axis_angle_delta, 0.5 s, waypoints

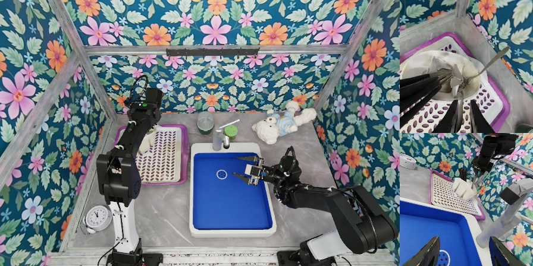R 301 -75 176, 37 93 -7, 80 -27 54, 60. L 516 311 194, 51 40 -76, 77 -61 19, 16. Camera -109 70 892, 63 0 -78, -1 -100 -1

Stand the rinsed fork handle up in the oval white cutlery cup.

right position: 0.0 0.0 0.0; gripper: 6.0
left position: -2.7 -1.2 5.4; rotation: 0.47 -0.48 0.74 1.2; gripper: 2.0
